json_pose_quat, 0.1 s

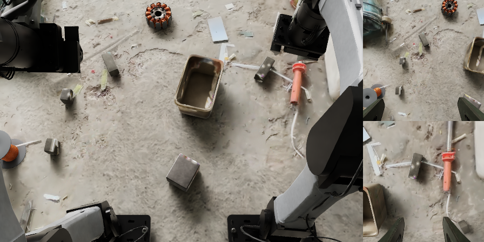R 374 -228 179, 15 -6 -99, -29 -96 1, 50. L 278 233 321, 48 0 -88, -1 -100 0, 92. Camera -2 9 724, 36 1 -93, 0 -100 -1
{"right": {"position": [0.374, -0.228, 0.179], "rotation": [0.018, 0.986, -0.148, 0.080], "gripper": 0.050}, "left": {"position": [0.278, 0.233, 0.321], "rotation": [0.001, 0.969, -0.003, 0.246], "gripper": 0.092}}

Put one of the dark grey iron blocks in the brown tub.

{"right": {"position": [0.409, -0.225, 0.157], "rotation": [0.014, 0.977, -0.201, 0.069], "gripper": 0.049}}
